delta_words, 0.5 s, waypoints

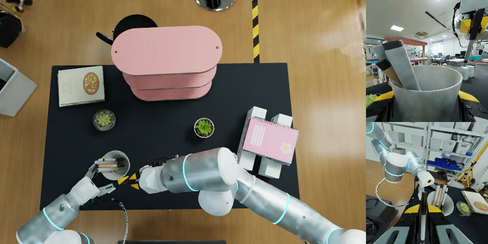R -177 911 -44, -80 58 -16, -26 -9 96, 11. L -267 1039 13, 72 19 67, 68 0 -73, 109. Camera 1207, 0 98 18, 100 0 0

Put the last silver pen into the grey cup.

R left 88 up 69 away 29 tipnear 9 cw 9 tipleft 17 close 11 L tipaway 0 close 40
